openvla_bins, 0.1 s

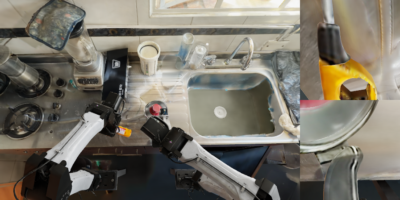R 58 156 711, -1 10 100, 100 -2 2, 26. L -176 133 786, -3 36 93, 32 -88 36, 41. Camera 841, 0 -37 -93

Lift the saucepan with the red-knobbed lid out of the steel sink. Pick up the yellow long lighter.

128 128 129 128 127 128 0 127 129 130 127 126 122 0
